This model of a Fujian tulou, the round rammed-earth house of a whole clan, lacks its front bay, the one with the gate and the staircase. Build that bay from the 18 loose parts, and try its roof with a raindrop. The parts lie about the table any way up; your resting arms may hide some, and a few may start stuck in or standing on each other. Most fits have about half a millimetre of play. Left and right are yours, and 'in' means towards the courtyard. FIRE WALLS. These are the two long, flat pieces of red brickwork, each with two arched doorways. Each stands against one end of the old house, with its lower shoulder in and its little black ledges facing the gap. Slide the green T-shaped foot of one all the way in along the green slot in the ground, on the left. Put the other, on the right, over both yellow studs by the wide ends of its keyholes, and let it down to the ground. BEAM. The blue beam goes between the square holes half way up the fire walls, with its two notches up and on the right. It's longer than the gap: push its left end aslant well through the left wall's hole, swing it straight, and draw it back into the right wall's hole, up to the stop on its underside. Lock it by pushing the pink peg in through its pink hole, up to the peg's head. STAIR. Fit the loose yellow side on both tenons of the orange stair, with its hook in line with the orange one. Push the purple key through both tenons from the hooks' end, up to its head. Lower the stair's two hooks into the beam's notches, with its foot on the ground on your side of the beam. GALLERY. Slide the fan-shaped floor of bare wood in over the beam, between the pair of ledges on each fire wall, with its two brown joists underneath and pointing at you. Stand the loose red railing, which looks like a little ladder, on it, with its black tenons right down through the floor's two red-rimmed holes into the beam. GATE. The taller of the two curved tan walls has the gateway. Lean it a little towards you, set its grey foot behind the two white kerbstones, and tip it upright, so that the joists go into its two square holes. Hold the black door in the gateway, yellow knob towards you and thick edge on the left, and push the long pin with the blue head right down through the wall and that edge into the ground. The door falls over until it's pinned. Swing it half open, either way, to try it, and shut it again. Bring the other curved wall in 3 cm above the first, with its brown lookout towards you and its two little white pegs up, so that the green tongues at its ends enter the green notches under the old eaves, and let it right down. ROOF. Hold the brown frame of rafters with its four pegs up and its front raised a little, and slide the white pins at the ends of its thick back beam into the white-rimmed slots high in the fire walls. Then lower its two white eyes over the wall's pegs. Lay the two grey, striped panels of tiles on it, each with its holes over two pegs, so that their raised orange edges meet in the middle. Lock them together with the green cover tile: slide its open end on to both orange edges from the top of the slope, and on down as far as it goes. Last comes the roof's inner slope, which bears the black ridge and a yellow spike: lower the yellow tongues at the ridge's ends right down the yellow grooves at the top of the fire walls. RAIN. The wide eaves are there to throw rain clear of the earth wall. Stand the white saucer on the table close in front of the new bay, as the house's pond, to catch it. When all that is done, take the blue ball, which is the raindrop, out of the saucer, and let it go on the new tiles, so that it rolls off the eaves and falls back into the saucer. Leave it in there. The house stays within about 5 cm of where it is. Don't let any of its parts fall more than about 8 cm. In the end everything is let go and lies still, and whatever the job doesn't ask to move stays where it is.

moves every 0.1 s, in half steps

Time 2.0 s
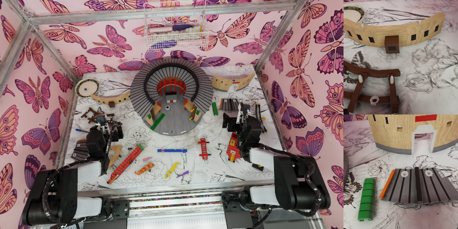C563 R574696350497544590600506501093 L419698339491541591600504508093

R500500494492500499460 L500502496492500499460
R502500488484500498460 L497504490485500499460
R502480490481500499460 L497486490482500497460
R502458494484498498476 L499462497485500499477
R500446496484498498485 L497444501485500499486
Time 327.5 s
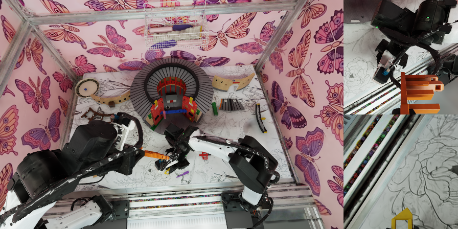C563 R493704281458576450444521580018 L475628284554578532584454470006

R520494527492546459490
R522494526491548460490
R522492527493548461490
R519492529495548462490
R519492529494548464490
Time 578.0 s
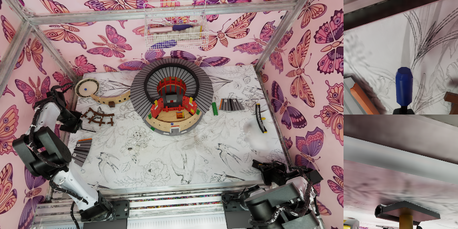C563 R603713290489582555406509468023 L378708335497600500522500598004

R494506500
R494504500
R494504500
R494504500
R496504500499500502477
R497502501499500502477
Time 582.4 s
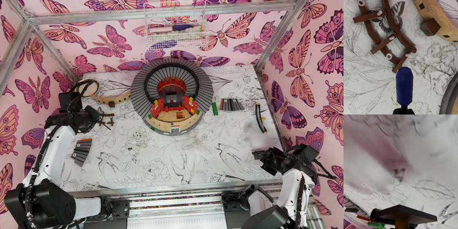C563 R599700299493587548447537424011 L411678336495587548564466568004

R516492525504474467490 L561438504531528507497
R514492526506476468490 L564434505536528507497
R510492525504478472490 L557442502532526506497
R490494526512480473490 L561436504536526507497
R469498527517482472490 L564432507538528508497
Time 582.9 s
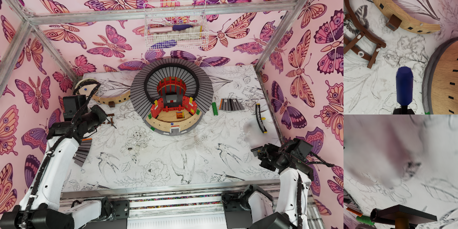C563 R596698303496586550466546418011 L422669337501578562575459551004

R466500523518486475490 L557442507533526508497
R462506522518490479490 L559438507538526508497
R463508525518492479490 L563436509541528509497
R473506522518494481490 L554446505536524507497
R470504523520494482490 L561442508541526509497
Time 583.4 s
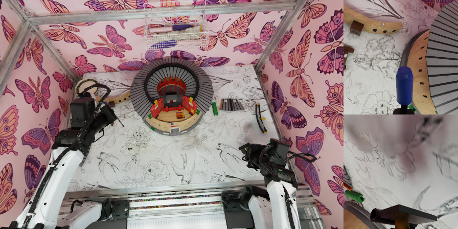C563 R583698306496580560484558420011 L435660337510566575585455529004

R468498529523494479490 L567442510546528509497
R451498533527488478490 L583448507552534509497
R450496537530488477490 L586448509557534508497
R452490542534492478490 L584452510559534509497
R450484548538492478490 L586452511561534508497
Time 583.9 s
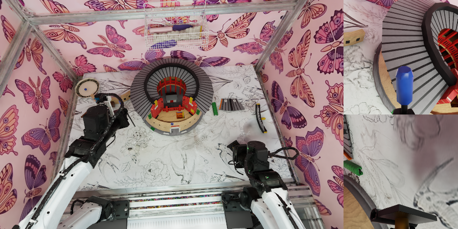C563 R568699309491573567505568427011 L450659337523551583590457501004

R447478551541492481490 L580452509559534507497
R444478552540492483490 L577452505560532505497
R459478547537498486490 L561448504552526503497
R453476544538496489490 L564452500551526502497
R446474542538492489490 L568458500550528504497
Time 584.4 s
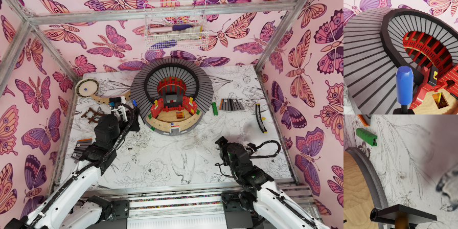C563 R554699313487564576523576439011 L463658338536533587590464476004

R450476537536492490490 L563468496544526504497
R444476537536490490490 L567474493544530504497
R439476537537486488490 L572470491548532503497
R449474532533488491490 L562468489542528501497
R445470533536486490490 L568472485544530502497
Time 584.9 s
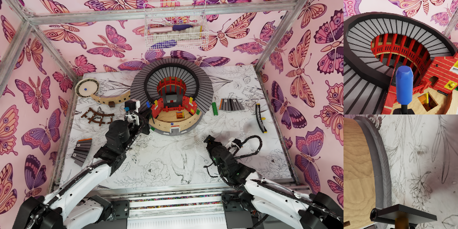C563 R541702316481558579538579451011 L475661338549521585586474457004

R436466534540484489490 L571468482546532502497
R446470529533488491490 L558468483540526500497
R441466533536486490490 L558474481540526502497
R430454540541482492490 L556472481542528501497
R436462534537484493490 L550474480536524501497
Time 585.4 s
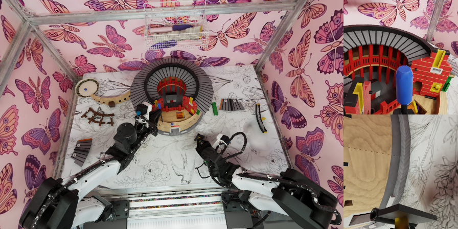C563 R528704318474552581552579467011 L486663337560511579580485442004

R432468532536482490490 L549486478532524501497
R426466532538480489490 L550488476530524500497
R434468529533484491490 L542488479526520499497
R435472525531482490490 L543494478525520501497
R441474525529484492490 L538486478526520499497
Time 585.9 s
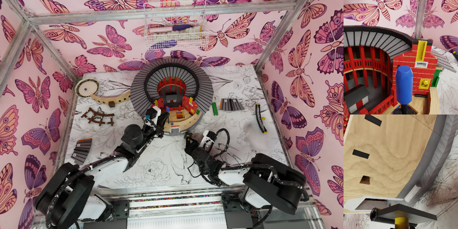C563 R515704321465544583563576485011 L494667336568507573574493433004

R451480522527488491490 L534482478526518499497
R455486517522488491490 L523474483520514497497
R463486514521490495490 L515472484517510496497
R465486515518490496490 L510472485514508497497
R470488512516492497490 L509474486512508496497
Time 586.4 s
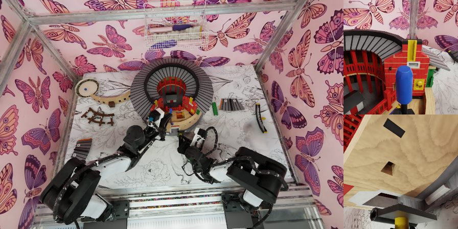C563 R507705324461541583569572496011 L496668336570504571571497430004

R473486509515492499490 L509472486512508496497
R476486508515494499490 L509474486513508494497
R478488509513494499490 L507476488510506495497
R478488509513494500490 L504482491508504496497
R478488509513494500490 L500492494
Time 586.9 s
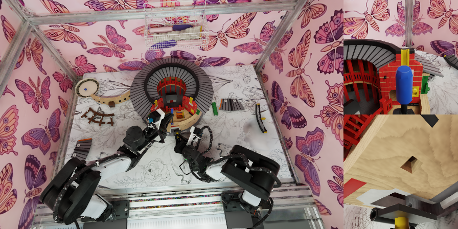C563 R503705325459539582571571502011 L498665334573499569569499427004

R481490506513494500490 L498498495
R486490503510496502490
R490488503509498504490 L497502497
R494486504509500504490
R494486504509500504490
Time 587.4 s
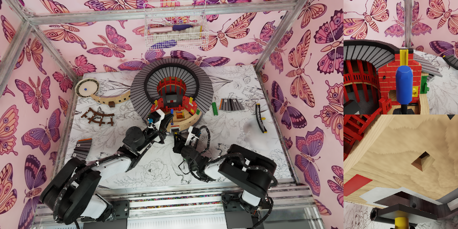C563 R501705325458538582572570504011 L498665334573499568568500427004

R494488504507500503490
R496488505507500505490
R499490504507500505490
R499490504505500504490
R501494503
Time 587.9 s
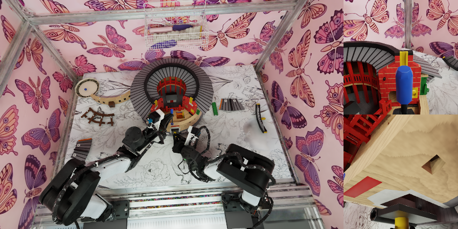C563 R500704325457535583570571507012 L497664334573499568568500427004

L499504502
hold
R504504500
R504504500
R505504498
